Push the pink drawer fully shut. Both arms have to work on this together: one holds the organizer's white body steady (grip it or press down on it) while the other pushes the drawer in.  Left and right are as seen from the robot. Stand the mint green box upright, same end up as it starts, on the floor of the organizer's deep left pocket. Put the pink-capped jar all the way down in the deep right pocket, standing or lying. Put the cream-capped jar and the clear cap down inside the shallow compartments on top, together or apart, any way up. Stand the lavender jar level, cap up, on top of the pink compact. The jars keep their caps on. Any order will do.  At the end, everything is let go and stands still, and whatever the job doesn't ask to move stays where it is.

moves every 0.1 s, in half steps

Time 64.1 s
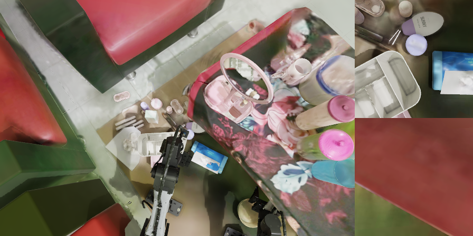C577 R601744222537554575590499456093 L504729272523586545591498458093

R478508495498494501460 L493506504496488497460
R454516493498488501460 L488512508490474494460
R410534498493472504460 L473528518480448487460
R383550502489460505460 L460544528471426483476
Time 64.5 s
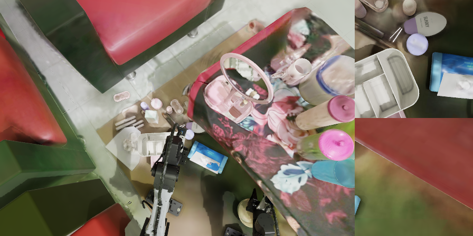C577 R591747223527556578595499468036 L503730273520587544595493471039

R363558512487450504460 L448556535464408477485
R356562520485444505474 L443562535461398475500
R346562531485438505491 L444564532461392475500
R341558538487434506500 L447564528461388475500
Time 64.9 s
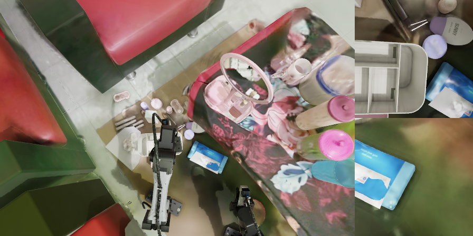C577 R568759225502566575600498499000 L495740280511593535596481521030

R332550538493432508500 L450562525463386478500
R326546536495430509500 L450556525463384480500
R321540535503432510500 L448552526466382485500
R319534536507436510500 L446552526467382487500
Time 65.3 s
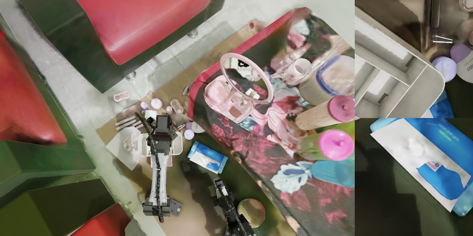C577 R544773228478574563595500532000 L488750287504597522568481570030

R315520535514440515500 L443558526469382491500
R310508540520442519500 L441562525468382494500
R311504542524446522500 L446562518470392497500
R310506540528450524500 L451562513472404498500
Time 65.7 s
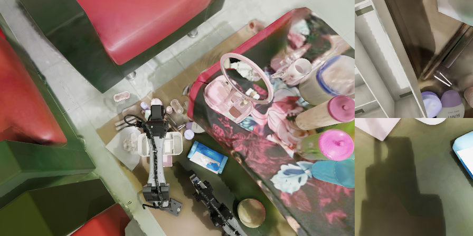C577 R522782230461573556583503555000 L481759294501599511527489596030

R313510541528454526500 L466552499478428500500
R314512543528456529500 L477542494482448500500
R335510545525462528500 L487524491489468501500
R357508544524466526500 L489516487490482503500
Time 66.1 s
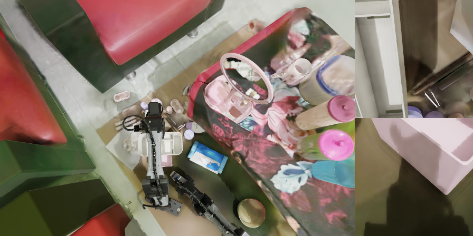C577 R497791235444566550569504572000 L478765296500600505498495600030

R397498535519476520500 L490514485489490501500
R424494526514482515500 L491514482487492502500
R451486513511488513500 L490514480487494502500
R465484506509492509500 L492514479487496502500
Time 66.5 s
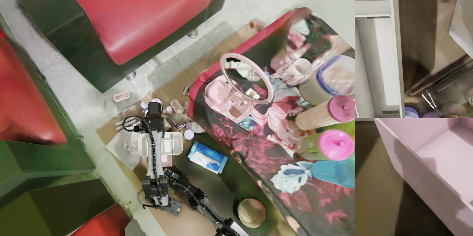C577 R486793240435559548562504578000 L477766296500600506494494600030

R476488501507494505500 L492512479487496502500
R479490499504494505500 L496510482489498501500
R480492501504494505500 L497506486492500502500
R480492501504494505500 L500502491
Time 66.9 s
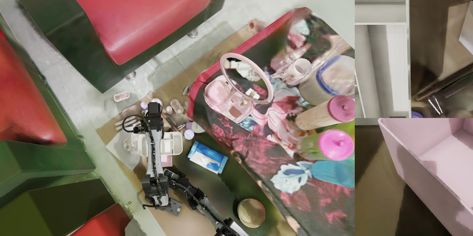C577 R485793240434558548561504579000 L476767294499600501493499600030

R485494501504496503500 L500500496
R488496499
R496498500
hold
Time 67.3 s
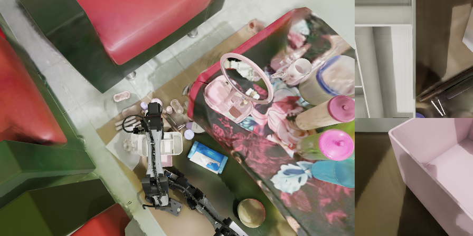C577 R483792240433556548560504580000 L476767294498600500493500600030

hold
hold
R503500510501504502500 L501514502
R502498517501506502500 L502530504
R503498523502508504500 L502546504
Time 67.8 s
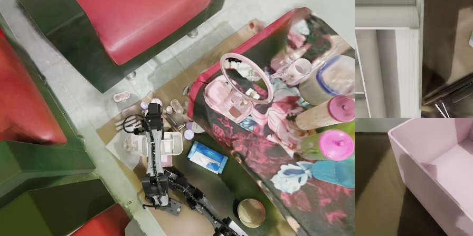C577 R483792240432556548560504580000 L476769293499600498493502600030

R503496530502510504500 L504550512
R507496523502510504500 L502542517509500500500
R506496517501508502500 L502530521512500501500
R509496513500508500500 L502514521512500501470
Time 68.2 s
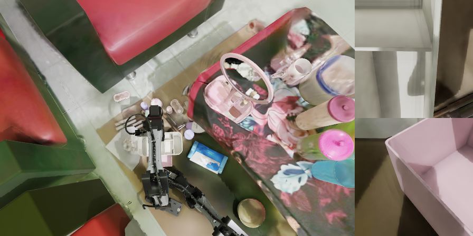C577 R481792241432554549560503580000 L476778292499600496493504600030

R508498512498508501500 L503502519511500499470
R510498511498508501500 L502496513509500500489
R510500511498508501500 L502496508506500499500
R509500509 L504496507
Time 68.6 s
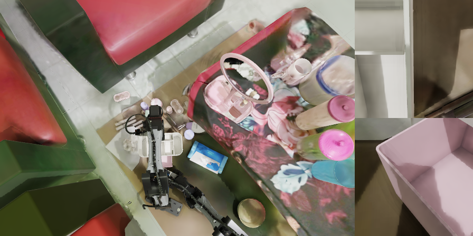C577 R482792242433554550562504579000 L476779293499600498493502600002

R508500507 L504496507506502499500
R507500505 L504496507
R504500505 L502496508
R503500514501504502500 L502496508
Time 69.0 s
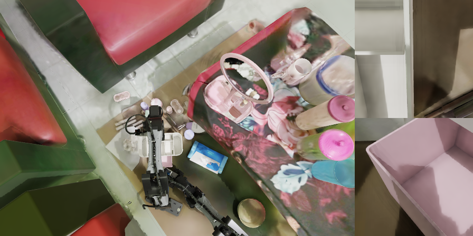C577 R482792243434554551563504577000 L476779293498600498493501600002

R499500525504508503500 L502498508
R498498537504512505500 L502498508
R497498544504514505500 L502498508
R498496546504516505500 L502498508
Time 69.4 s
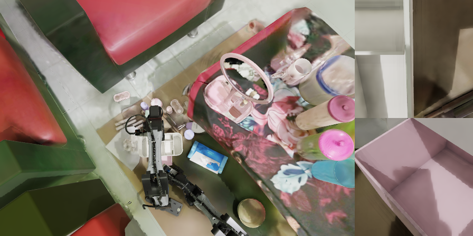C577 R482792247435553555566504575000 L476778293498600499493501600002

R497496548505518506500 L501498506
R497496548505518506500 L503498505
R498496546505518506500 L503498505
R498496541505516506500 L503498505
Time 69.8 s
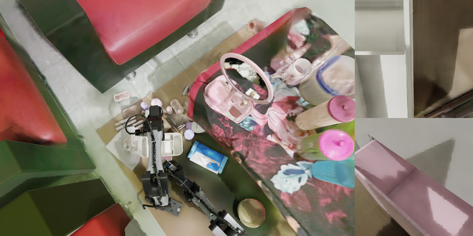C577 R481792255440550562573504568000 L476778293498600499493501600002

R500494536504514505500 L500498504
R500496531504512505500 L500498504
R499496530506510504500 L500498504
R500496527504510503500 L500498504
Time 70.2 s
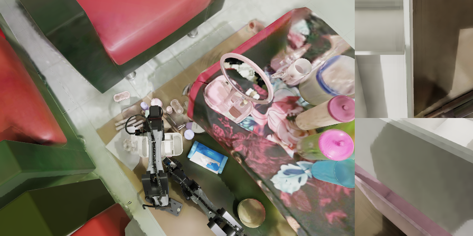C577 R481792259442548566577505564000 L476778293498600499493501600002

R500498522504508503500 L500498504
R499496516504506503500 L500498504
R501498511 L500498504
R501498511 L500498504
R501498511 L500498504
R501498511 L500498504
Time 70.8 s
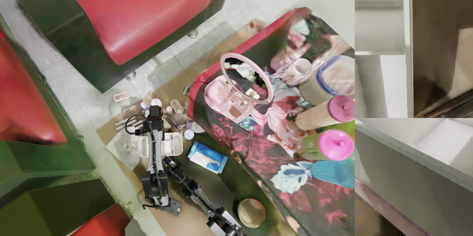C577 R481792260443548567578505563000 L476778293498600499493501600002

R501498511
R503498510
R502496508
R503496505
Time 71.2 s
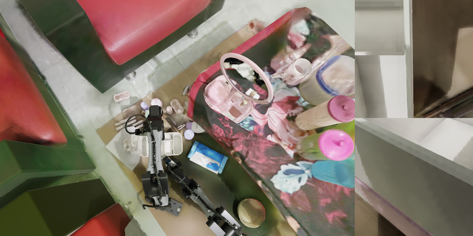C577 R481792261443547567578505562000 L476778294498600500494500600002

R503496505
R503496505
R503496505
R502496504
R504496503
R503498501
R504498503
R503496501
R503498501
hold
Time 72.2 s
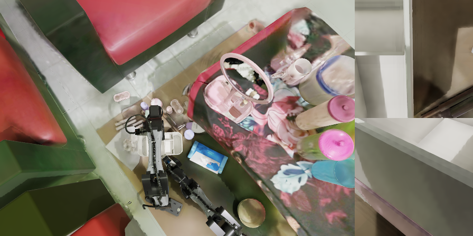C577 R481792261444547568578505562000 L476778294498600500494499600002

hold
hold
L500502496
R502496490499496498500 L500502496498498501520
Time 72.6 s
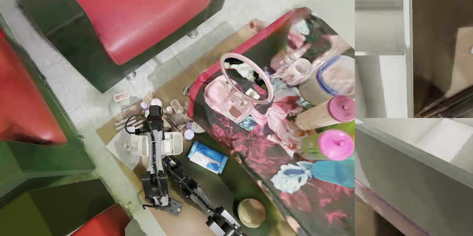C577 R481792261444546569579504561000 L476778294499600501493499600004

R503494479498492496500 L499502498498498501520
R501492462496484495500 L499478494497500499515
R496492442493478495500 L498454483494500501500
R502480423490476494500 L503422492496502500500
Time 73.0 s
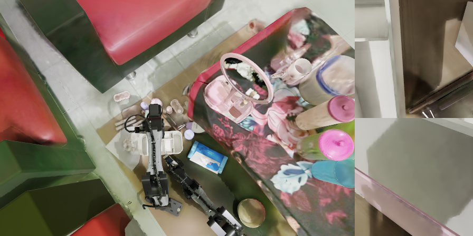C577 R484793261446548569580503561000 L476774298499600506493494600021

R505468411489476496500 L505404497496506497500
R543460405480484496500 L514422524500516496540
R575458407476492496500 L523460542498524492540
R607458409468500494500 L535534554492526506531
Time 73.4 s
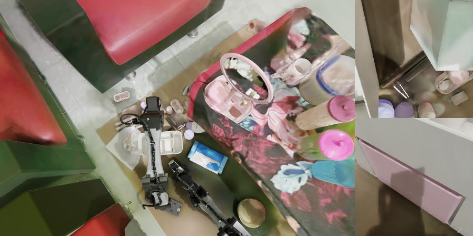C577 R494784252446550568580504560000 L478758308501598518499482598063

R627460418466508494500 L544586563487526520511
R636466419462516492500 L540608549484516548506
R638478414462520490500 L520600546489504572500
R638486410463526487500 L487552529498490595500
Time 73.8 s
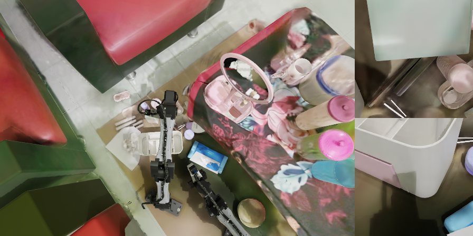C577 R516771247456555571588509547000 L488774316484598512513490599071

R642492408463534485500 L459508516504480607500
R645494404470542484500 L435458508510476607500
R648494403473550482500 L422426496510476602500
R654498400478556482500 L422426483506482584500
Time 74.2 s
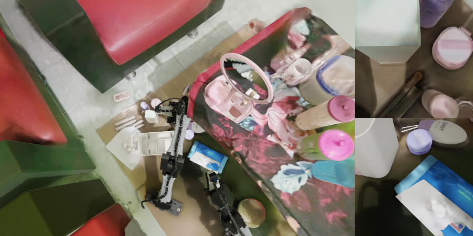C577 R538760239477558578597508523000 L485771321444581517510486598071

R657496403482560482500 L426438476500486567500
R661498405487562482500 L443462475494492547500
R663498406489562483500 L462478481492496533500
R661498410492560484500 L474490484489498523500
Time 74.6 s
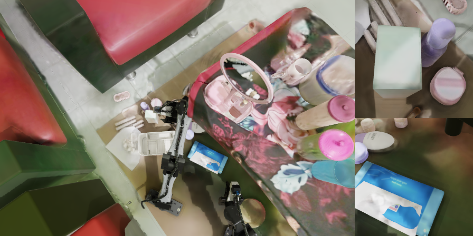C577 R561751230506555583599506489000 L479765320430570517508484598071

R659498411493558486500 L480496483489498519500
R636504419491548487500 L483498484488498517500
R616510427488540488500 L483502484487500515500
R578524441484526490500 L485502487490500512500
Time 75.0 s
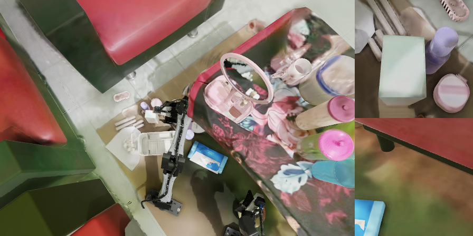C577 R582744223530549582593506462000 L478764319428567516508486599071

R549528456483516493500 L490500489493500508500
R520530468484504495500 L494502492494500505500
R503530474483496497500 L496504493495500503500
R496530478484494499500 L499506494
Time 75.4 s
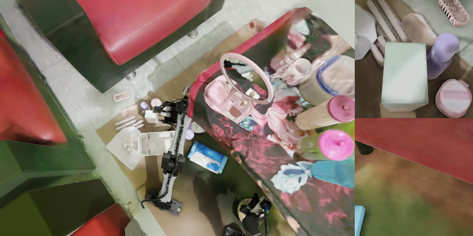C577 R589744220540549578588503453000 L477764319425565515509488599071

R492528479484492499500 L499504494
R493528481487492500500 L499504494
R493526481487492500500 L499504494
R492524484488492499500 L499504494
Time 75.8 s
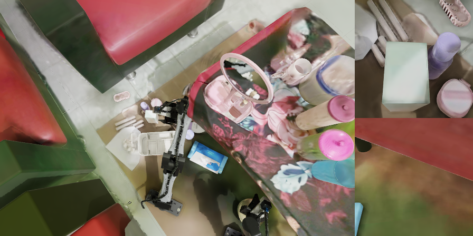C577 R589745219540550577588502453000 L477764319425565514509488599071

R490524489488492499500 L500502496
R492522493491494500500 L500500496
R494516496494496501500 L500500496
R495508498 L500500496
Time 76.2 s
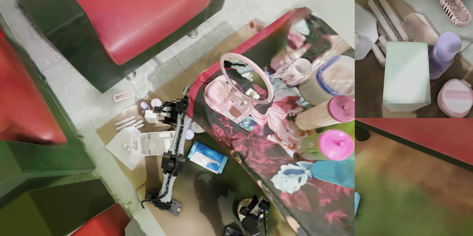C577 R589747217538554575589500455000 L477764319425565514509489599071

R496502500 L500500496
L500500496
L500500496
L500500496
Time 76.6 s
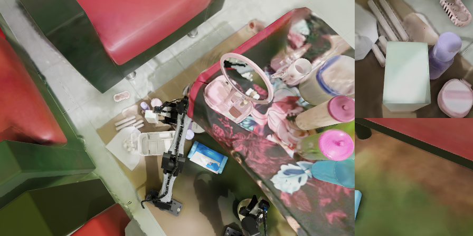C577 R588748217537554575590500456000 L477764319425565514509489599071

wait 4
L500500496
L500500496
L483510497493500499500
L465520497487500500500
L453526501484498499500
L451526504486498498500
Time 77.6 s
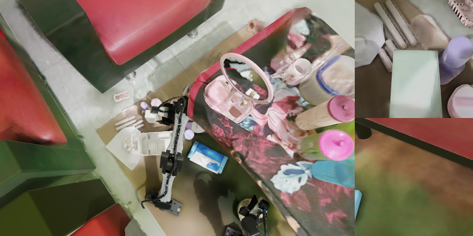C577 R588748217537554575590500456000 L472767317425565509507495600071

L458526510490500498500
L468522511493504499500
L471522514
L471520523505504497500
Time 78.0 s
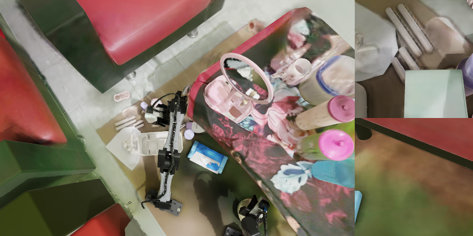C577 R588748217537554575590500456000 L467771315424565502507505600071

L471512532514502497500
L475504544524502495500
L485496547529502495500
L493488548531502496500
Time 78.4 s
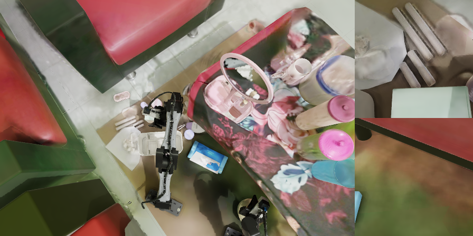C577 R588748217538554575589500455000 L462776313424565497507514599071

L500478549534502497500
L501476547534502497500
L500476545531502496500
L500474545531502496500
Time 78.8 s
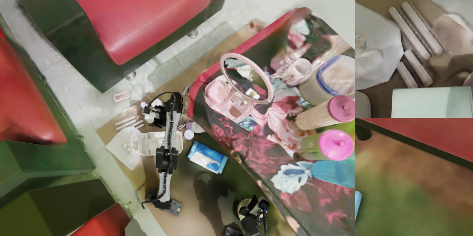C577 R588748217538554575589500455000 L462776314425566498508512599071

L501474542531500496500
L501480538528500497500
L501490533521500498500
L502498526515500499500
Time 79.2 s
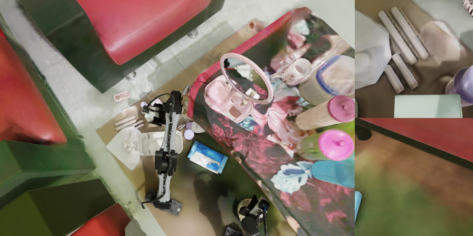C577 R588748217538554575589500455000 L462773316425566504508503600071

L501504520509500500500
L502502513
L501502506
L500502504
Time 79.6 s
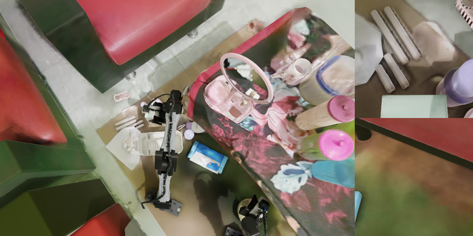C577 R588748217538554575589500455000 L462772319426567507508499600071

L500504500
L500506500
L499508498
L499508498
L499506498
L499506498
L499506498
L499506498
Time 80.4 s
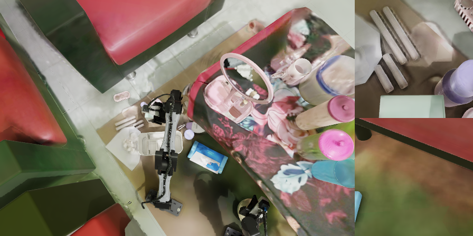C577 R588748217538554575589500455000 L462772319426567508508498600071

L499506498498500501460
L499506498498500501460
L499504498498500501460
L499504498498500501465
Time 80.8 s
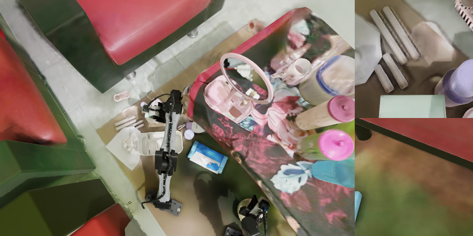C577 R588748217538554575589500455000 L462772319426567507508498600032

L499504498498500501469
L499504498498500501469
L499504498498500501469
L499486498501500502490
L499466498504500500490
L499448498507500501490
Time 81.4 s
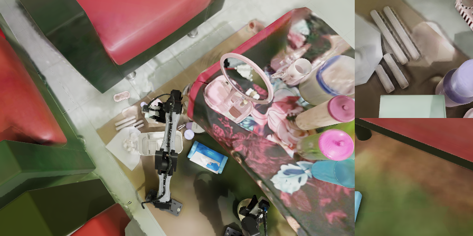C577 R588748217538554575589500455000 L462772319426567507508499600032

L500430500510500502490
L494422492515506504490
L488422484516510505490
L475418468519520506490
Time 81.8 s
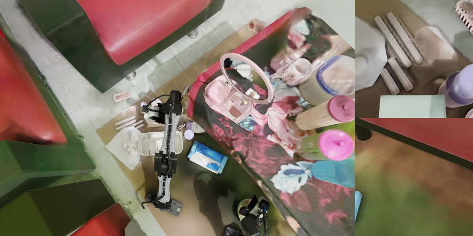C577 R588748217538554575589500455000 L462769316426566509511500599032

L466396468531526509490
L457380468538534510490
L456372479546538511490
L462372492546542513490
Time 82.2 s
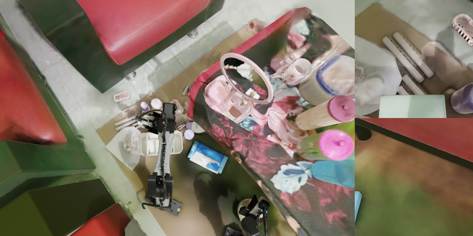C577 R588748217538554575589500455000 L455758306426563524525493596032

L468374498545546514490
L479364503542558513490
L487352504542570513490
L504340509535586512490
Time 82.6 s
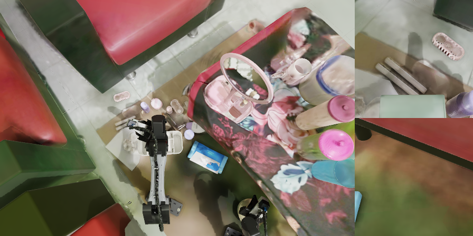C577 R588748217538554575589500455000 L449746300432557547547485587032

L520334514529598515490
L540362509513606514490
L556398497498612514490
L557440467485612514490
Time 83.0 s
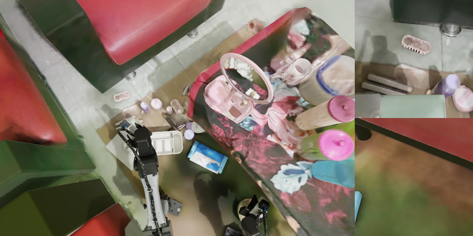C577 R588748217538554575589500455000 L449734296456558569579488561032

L556462437478612515490
L547480419484600512490
L543488419490588512490
L543486448503572510490
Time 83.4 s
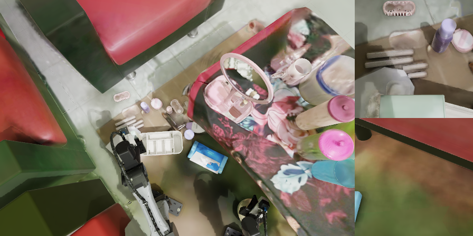C577 R588748217538554575589500455000 L449738282481571568595497530032

L544490472510558506490
L543480497516544505490
L537474506517530503490
L533474508516522501490
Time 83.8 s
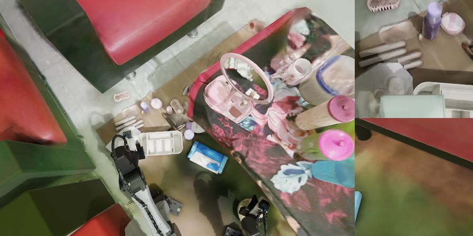C577 R588748217538554575589500455000 L450740279489571569599501516032

L530474507517518498490
L530472507516516497490
L529472508516516497490
L527472509515514495490
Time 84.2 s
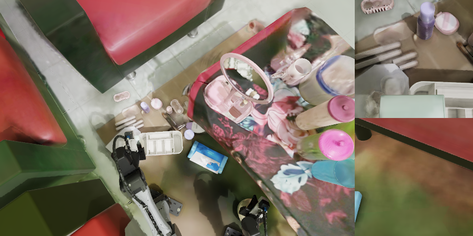C577 R588748217538554575589500455000 L452739279492571570599499511032

L518474509514510497490
L509474509512506501490
L502480508509502505490
L495486509506500504490
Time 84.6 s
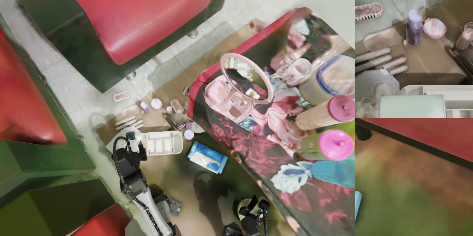C577 R588748217538554575589500455000 L455737279496568573600497508032

L495488507504500505490
L494492505
L495494504
L496496502
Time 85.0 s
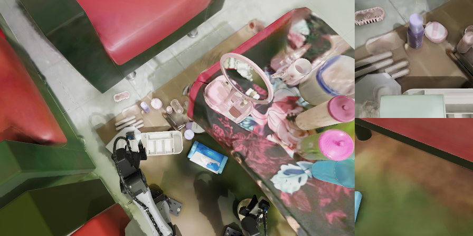C577 R588748217538554575589500455000 L454737280496567574600498508032

L498496501
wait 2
L496498500
L497498499
hold
L498506501
L496514500498500501490
L496524500
L497534499
L499542498
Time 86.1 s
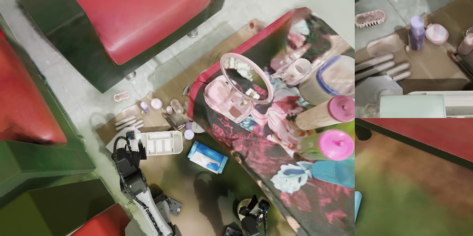C577 R588748217538554575589500455000 L454738281496566575600499507032

L500542496
L498528496
L498518496
L498512496
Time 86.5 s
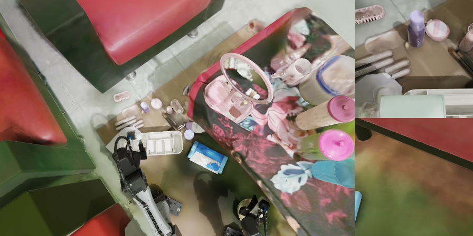C577 R588748217538554575589500455000 L454741281496566575600499507032

L500514496
L502514495
L501516493
L501514493
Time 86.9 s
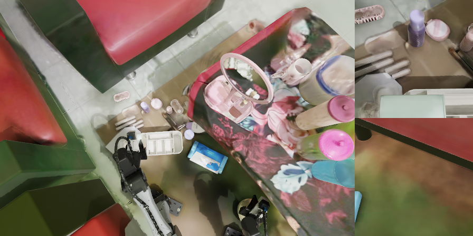C577 R588748217538554575589500455000 L454741281496566575600499507032

L500508496
hold
hold
hold
L497522499
